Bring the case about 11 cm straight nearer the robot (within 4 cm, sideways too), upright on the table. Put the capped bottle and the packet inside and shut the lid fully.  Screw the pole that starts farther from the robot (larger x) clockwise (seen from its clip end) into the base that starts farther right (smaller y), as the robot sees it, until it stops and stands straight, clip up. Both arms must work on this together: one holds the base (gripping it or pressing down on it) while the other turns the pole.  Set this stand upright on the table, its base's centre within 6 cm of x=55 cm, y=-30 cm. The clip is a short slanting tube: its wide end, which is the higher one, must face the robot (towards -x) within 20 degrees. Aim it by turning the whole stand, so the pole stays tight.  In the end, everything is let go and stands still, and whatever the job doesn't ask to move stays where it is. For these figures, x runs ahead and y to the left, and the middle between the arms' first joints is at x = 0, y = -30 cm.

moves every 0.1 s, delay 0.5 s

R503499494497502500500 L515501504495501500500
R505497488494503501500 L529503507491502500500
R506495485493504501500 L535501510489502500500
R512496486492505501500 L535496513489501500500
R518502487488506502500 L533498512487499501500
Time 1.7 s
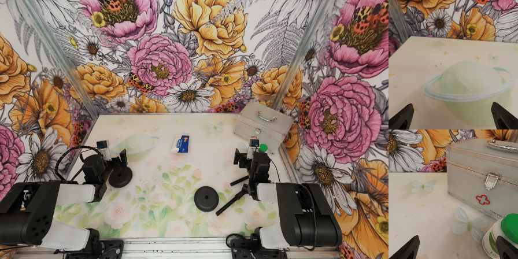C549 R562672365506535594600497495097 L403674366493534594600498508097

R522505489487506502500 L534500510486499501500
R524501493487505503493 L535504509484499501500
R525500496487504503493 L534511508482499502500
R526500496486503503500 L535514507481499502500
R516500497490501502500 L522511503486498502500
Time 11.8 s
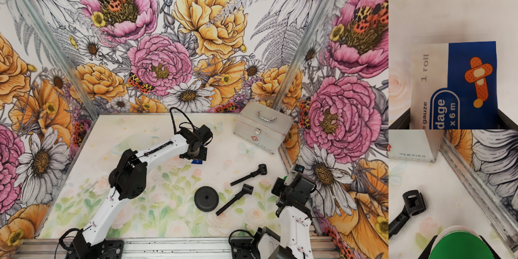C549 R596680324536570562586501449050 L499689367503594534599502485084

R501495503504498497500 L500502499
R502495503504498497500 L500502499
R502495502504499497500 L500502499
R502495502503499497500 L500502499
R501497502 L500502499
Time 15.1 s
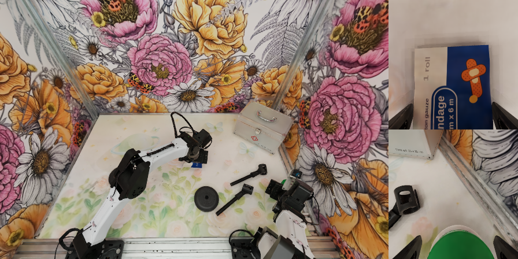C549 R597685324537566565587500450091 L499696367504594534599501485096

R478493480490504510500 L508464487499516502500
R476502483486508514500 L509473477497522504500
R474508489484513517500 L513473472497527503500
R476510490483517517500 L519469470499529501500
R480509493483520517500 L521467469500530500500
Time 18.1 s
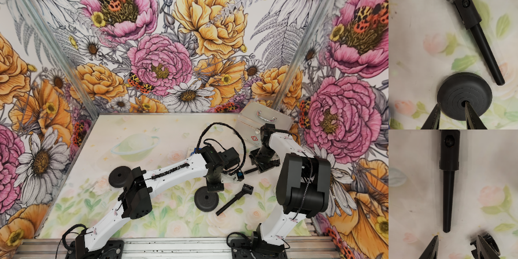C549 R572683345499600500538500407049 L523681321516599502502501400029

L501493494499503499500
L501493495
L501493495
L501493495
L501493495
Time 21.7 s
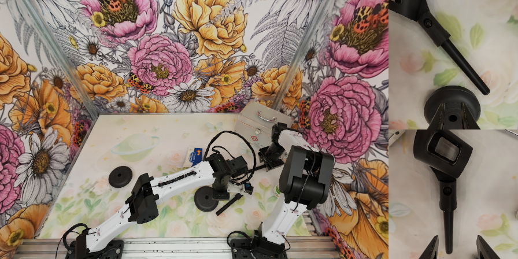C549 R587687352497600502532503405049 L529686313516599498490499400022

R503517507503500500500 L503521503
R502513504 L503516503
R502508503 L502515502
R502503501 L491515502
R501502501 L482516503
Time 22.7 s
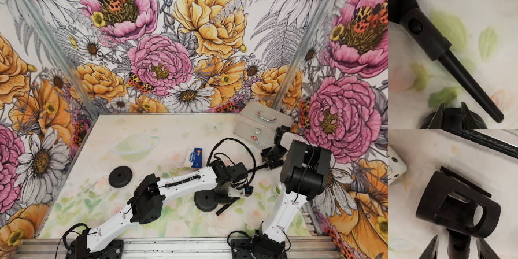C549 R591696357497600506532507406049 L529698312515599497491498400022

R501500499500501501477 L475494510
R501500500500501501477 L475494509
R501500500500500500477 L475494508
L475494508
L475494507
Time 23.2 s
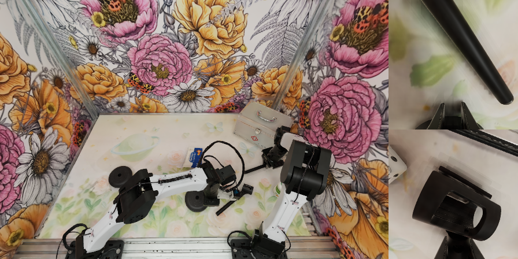C549 R591697357496600507532508406024 L517698312514599497493498400022

R501487500 L483494507
R501473500 L492494506
R494468497505495502490 L499495505
R487465497512489503490 L500496503
R479465494518483504490 L503483503
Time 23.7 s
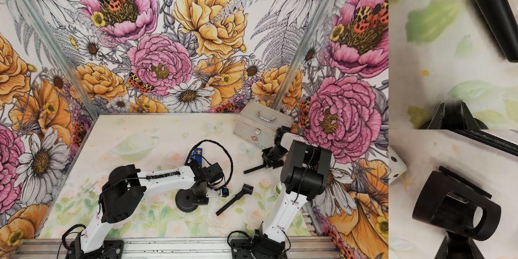C549 R591696357496600507532508406024 L506698314515599497493498400022

R476466495521481504490 L505471502
R475469499523479504490 L503464503500501494500
R474471502525478504490 L500461503499501489500
R472472502525478504490 L487469503498502483500
R471471503526478504490 L477480504497502479500
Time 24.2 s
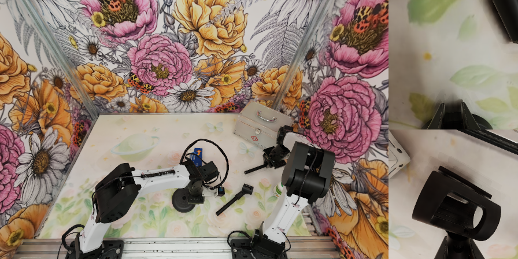C549 R588691353491599510537513408024 L504697314515599498492499400022

R470471504526477504490 L473489505497503476493
R470471503527477504490 L479490507497504473493
R468472502527477504490 L484488508499505469492
R468471501527477504490 L485486508500506468495
R466471502527477504490 L483485508500507467494
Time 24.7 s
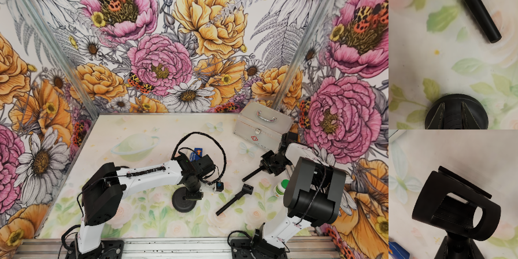C549 R578685348479594528554535423024 L500687315527596496492498400022

R466471502527477504490 L483483508501507467500
R464471500527477504490 L482483508501508467500
R464471499527476505490 L480483505501508467500
R463471498527476505490 L479483505501509467494
R461471498527475505490 L477483503502509467494
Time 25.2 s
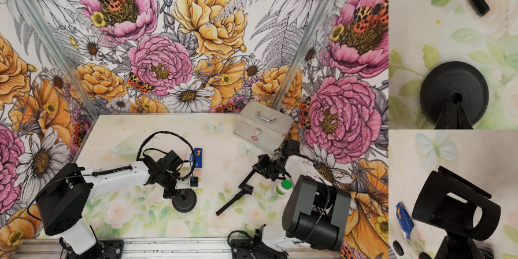C549 R568680344464583542566555449024 L484687317553584490493493400009

R459472496528475505490 L475482502502509467500
R459471496528475506490 L474484500501509467500
R460471494528475506490 L484489496501508476500
R460470494528475506490 L494493491499507484500
R459470493528475506490 L502493489499506490500
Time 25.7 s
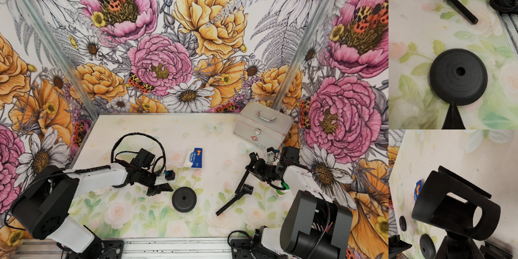C549 R557675341448570549570568479024 L472684321578561488490493401000

R459471491528476507490 L503495491498505493500
R460471490528476507490 L502498492497503495500
R460471490528476507490 L502499494497502496500
R460471490528476507490 L502500496497501498500
R461471489528476508490 L501501497
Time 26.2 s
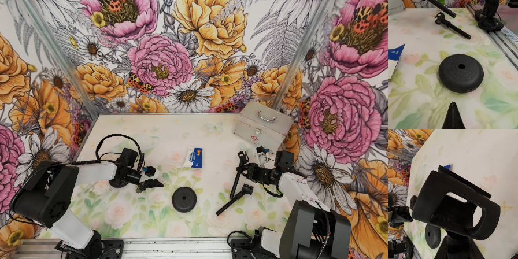C549 R544670337431554548567573514024 L464681323590541486484500401000

R462472487528476508490 L500502498
R462471487528476508490 L500502498
R462472486528476509490
R462473486527476509490
R463475485526476509490
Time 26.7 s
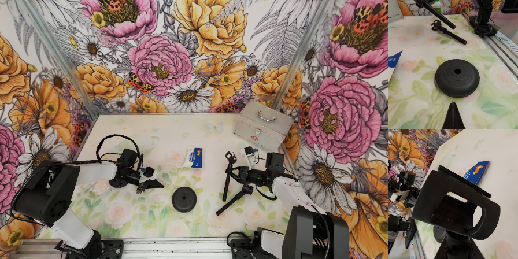C549 R531666333416538539554571546024 L465680322591537483482499402000

R464476485526476509490
R465478484526476509490
R465479484526477510490
R465480483526477510490
R465479483526477510490
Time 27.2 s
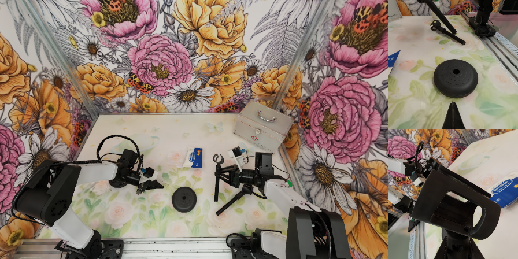C549 R518661329406524523533559574024 L465680321591537482482498402000

R466479483526477510490
R467479483525477510490
R477480489521483508490
R478479491521484508490
R480480491520485508490
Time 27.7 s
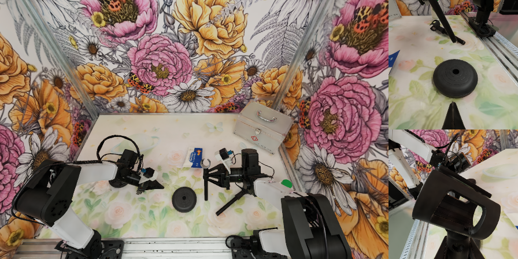C549 R505659324401514501507541591024 L465680321591537482482498402000

R478484489519484508490
R483486490515488507490
R486486492514489506490
R488486493513490506490
R487486492513490506490
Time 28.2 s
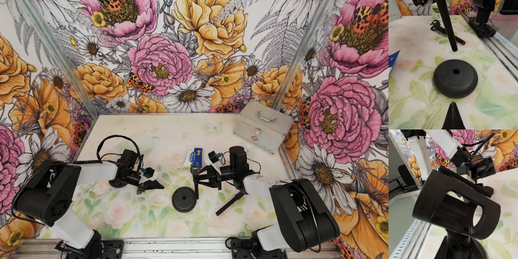C549 R496657321402509484486525596024 L465680321591537482482498402000

R488490491510490505490
R488491490509490505490
R488490491509490505490
R490489491508492504490
R493490492506493504490
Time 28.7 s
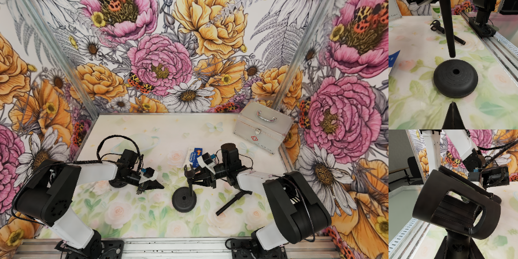C549 R491656319404508475476512596024 L465680321591537482482498402000

R496490493504494503490
R496490494503495503490
R496490494503495503490
R497490494503495503490
R497490495502496503490
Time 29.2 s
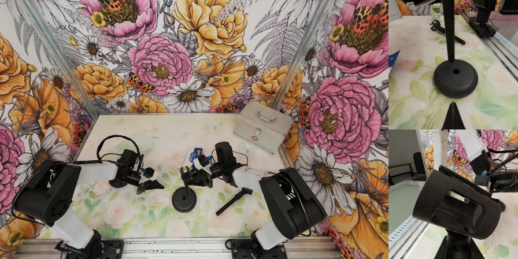C549 R488656318405508469470505595024 L465680321591537483482498402000

R499492497502498502490
R500496497
R500497499
R500497499
R500497499
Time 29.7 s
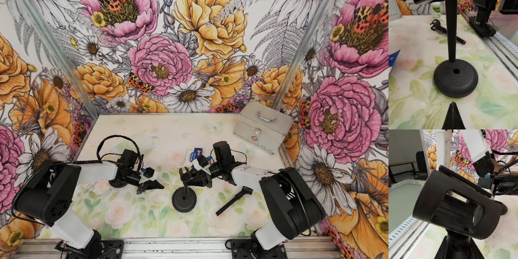C549 R487655317406507466467503594024 L465680321591537483482498402000

R500498499
hold
hold
R501503499
R501502499
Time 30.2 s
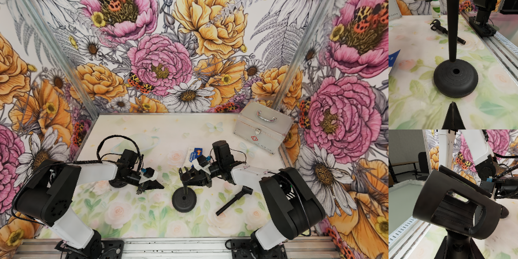C549 R487654317406507465466502594024 L465680321591537483482498402000

hold
hold
hold
L504501499493498501500
L508503497486495502500
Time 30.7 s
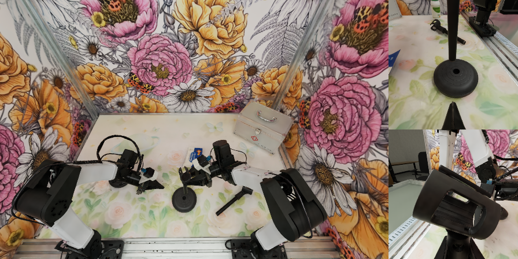C549 R487653317406506466466501594024 L465680321591537483482498402000

L511505496481492503500
L512507497478490504500
L512506501477489504500
L513504504478489504500
L513504504477488504500
L513506502476488504500
L513508501476488505500
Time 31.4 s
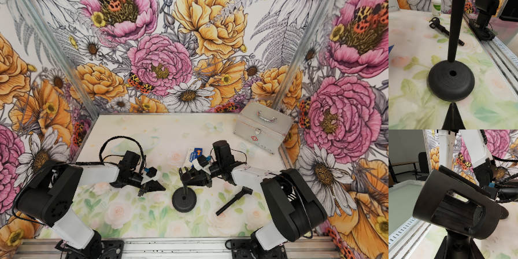C549 R487653316406507465466502594024 L467682318591537481487482403000

L513508502476488505500
L513509503476488505500
L513509503476488505500
L512509503477488504500
L511508504480489504500
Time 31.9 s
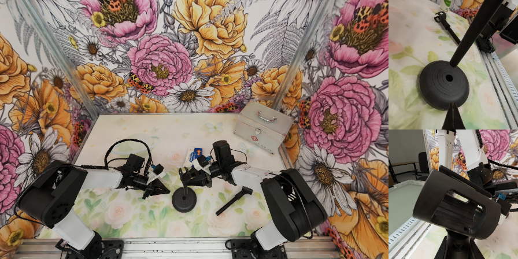C549 R487653316406507465466502594024 L472683317591537481500455411000

L509507504483491503500
L509507505486492502500
L508507504487492502500
L508508503487493502500
L507507504490494502500
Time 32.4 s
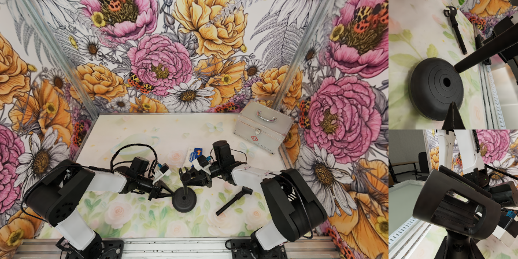C549 R487653316406507465465502594024 L477686315591538481514431429000

L506505505494495501500
L504503505498497501500
L502502505
L501503505
L501502505
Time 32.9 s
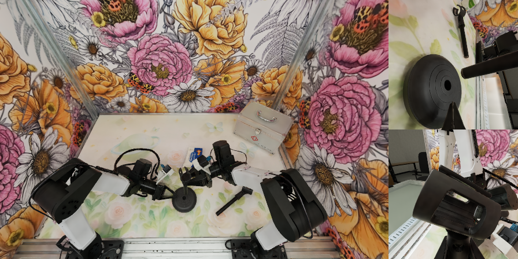C549 R487654316406507465466502594024 L479688315591538482522420444000

L501502504
L501502504
L501501504
L501500503
L501499502
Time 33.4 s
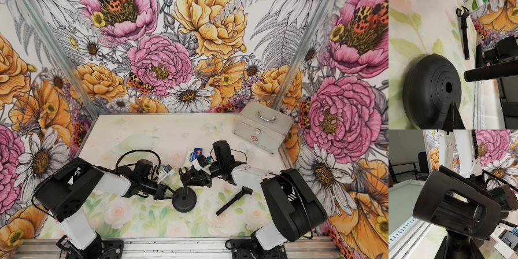C549 R487654317406507466466502594024 L480688315591538482524419447000

L501498502
L501499502
L501499501
hold
hold
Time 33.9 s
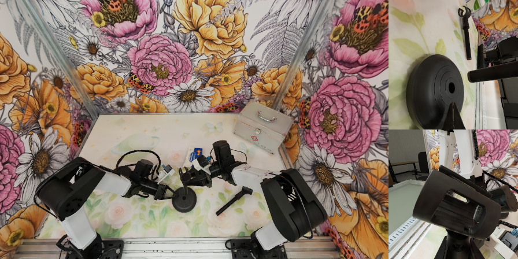C549 R487654317406507466466502594024 L480689316591539483525419447000

hold
R499503499500500500505 L500500501500500500505
R498507498 L500500500
R497509498
R495510499
R494511499
R493513499498500499500
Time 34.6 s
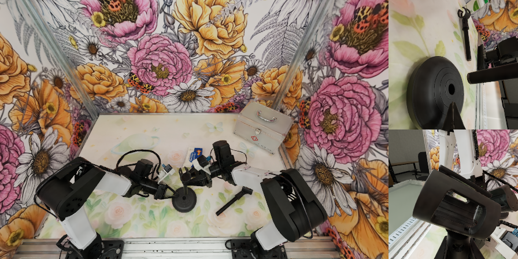C549 R487654316406507466466501594024 L480689316591538483524419446000

R494514499
R494513500
R495510501
R496508501
R497509501
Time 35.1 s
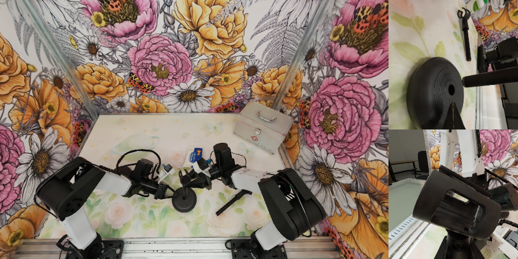C549 R487657315406507466466500594024 L480689316591538483524419446000

R497512501
R497515501497500499500 L506502498
R497516500497500499500 L512505496
R498515500498499498500 L510508497500500501500
R498513501 L505510499500499502500
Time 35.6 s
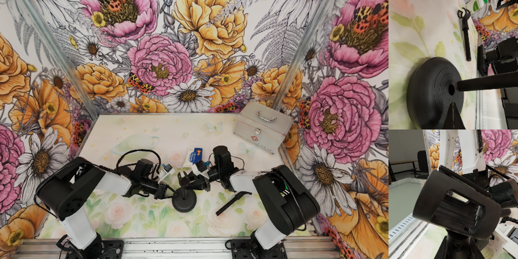C549 R486658315406507466466500594024 L480689316591538483524419446000

R498515502499500496500 L499511503501498504500
R498516502499500495500 L497513503501498506500
R498513503498500496500 L496513502501498506500
R498513502499501496500 L496513502501498506500
R498513502499503496500 L496512502500498506500
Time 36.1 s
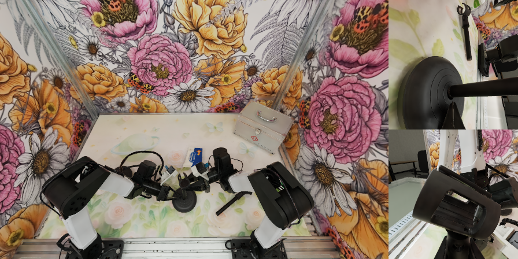C549 R486662314406507466466500594024 L483691315590539482524419446000

R498513503498504496500 L496512501500498506500
R498514504498507495500 L496512501499498506500
R498514505498509495500 L496512501500498506500
R497513506498512495500 L496512501499498506500
R496514508496516494500 L496512501499498505500
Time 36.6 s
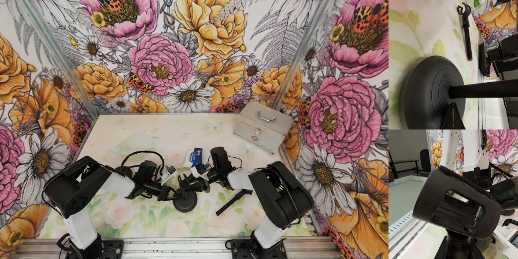C549 R486663314407507463463499593024 L483691315590539482523420445000

R496514511496521494500 L496512501499497505500
R496514514495526495500 L496512501499497505500
R497513516494531495500 L496512500499497505500
R498513517493534496500 L496512501499497505500
R499513518493536496500 L496512501499497505500
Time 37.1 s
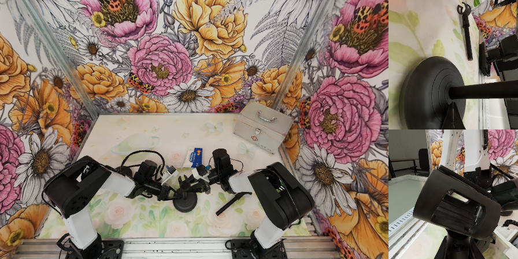C549 R486663313406507467467496594024 L484691315590540481523420444000

R500513519492536497500 L495512501499497505500
R501513519492536497500 L496512501499497505500
R503514518492535497500 L496512501499497505500
R505514517493534497500 L496512500499497505500
R506514516493533497500 L496512501499497505500
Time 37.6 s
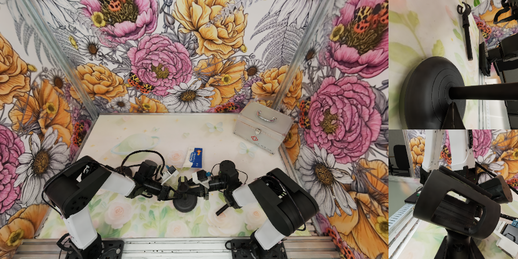C549 R485663313401508494493495600024 L484691315590540481523420444000

R507514516493531497500 L496512501499497505500
R508515515493530498500 L495512501499497505500
R509515514493530498500 L496512501499497505500
R510515513493529498500 L496512501499497505500
R510515512494529497500 L496512500499497505500
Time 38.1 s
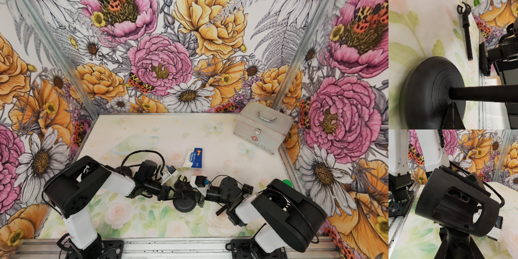C549 R484663315404507528528496596024 L484691315590540481523420444000

R511515511494528497500 L496512501499497505500
R512515510494528497500 L496512501499497505500
R512515510494528498500 L496512501499497505500
R511514509494529497500 L496512501499497505500
R510514509495529498500 L496511501499497505500
